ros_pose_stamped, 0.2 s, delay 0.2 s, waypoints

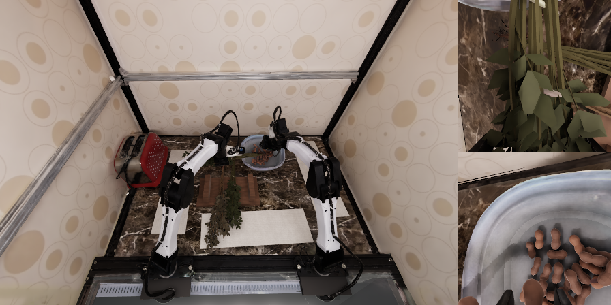R 572 -137 117, 55 31 -77, 3 -93 -35, 34. L 478 94 129, 39 -8 -92, -92 -9 -39, 71. Camera -127 67 896, 64 -1 -77, -1 -100 0
right_pose: {position: {x: 0.5722, y: -0.1367, z: 0.1173}, orientation: {x: -0.941, y: 0.037, z: -0.286, w: 0.176}}
right_gripper: {position: 0.0340}
left_pose: {position: {x: 0.4781, y: 0.0936, z: 0.1288}, orientation: {x: -0.718, y: 0.665, z: -0.176, w: 0.106}}
left_gripper: {position: 0.0708}

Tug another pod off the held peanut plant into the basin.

right_pose: {position: {x: 0.5718, y: -0.1366, z: 0.1180}, orientation: {x: -0.942, y: 0.035, z: -0.286, w: 0.174}}
right_gripper: {position: 0.0296}
left_pose: {position: {x: 0.4777, y: 0.0938, z: 0.1282}, orientation: {x: -0.720, y: 0.663, z: -0.176, w: 0.106}}
left_gripper: {position: 0.0314}
